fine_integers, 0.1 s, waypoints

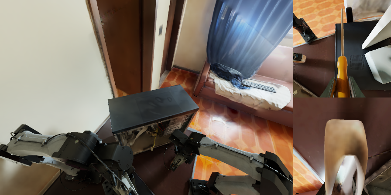R 140 -200 72, 10 -7 -99, 64 77 2, 34. L -69 49 296, -34 -55 -76, -78 61 -9, 22. Camera -103 10 804, 69 5 -72, 10 -99 3
14046,-19954,7221,10317,28399,-404,3399,-6882,4940,29613,10627,-22729,4996,2239

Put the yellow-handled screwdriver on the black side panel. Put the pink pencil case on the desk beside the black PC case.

15992,-22951,5892,8250,29014,-737,2790,-9020,4635,18964,10840,-23270,4691,1639
